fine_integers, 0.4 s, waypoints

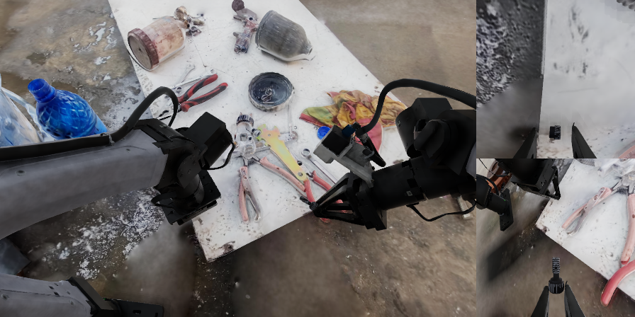R 205 -106 116, -14 76 -64, 79 -30 -53, 14. L 210 124 16, -1 2 -100, 60 -80 -2, 33. Camera 54 -7 562, 46 10 -88, 11 -99 -5
20526,-10565,11580,-20097,-10859,-3328,1353,21006,12442,1643,-29624,-9835,56,3272

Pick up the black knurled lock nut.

20546,-10558,11604,-20104,-10859,-3341,0,20838,12439,1553,-29603,-9967,205,3278
